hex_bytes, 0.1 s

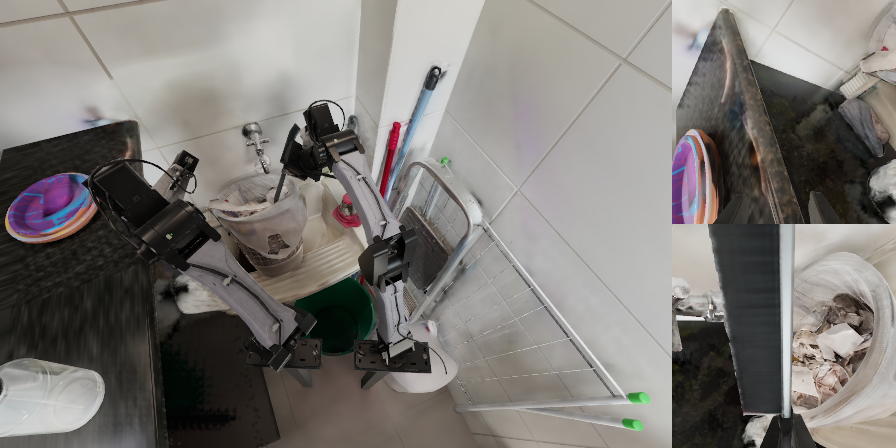R -129 619 559, -68 67 30, 71 70 4, 6. L -349 478 351, -52 54 66, 68 73 -7, 37. Camera 939, 0 85 53, 100 0 0

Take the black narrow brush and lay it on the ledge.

800800800800800800FFF84088D8067F98497F4651
